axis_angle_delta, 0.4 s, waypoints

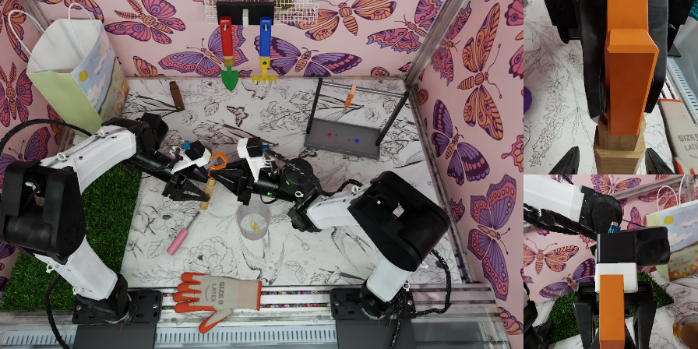R 254 66 221, 20 97 12, 95 -16 -27, 10. L 244 93 154, -26 -84 -47, -95 15 26, 51. Camera -93 -21 849, 47 -2 -88, -2 -100 2

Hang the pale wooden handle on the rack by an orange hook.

right position: 0.0 0.0 0.2; rotation: 0.49 -0.49 -0.72 0.5; gripper: 0.0
left position: 0.0 2.5 1.5; rotation: -0.30 -0.94 -0.15 0.7; gripper: 5.1
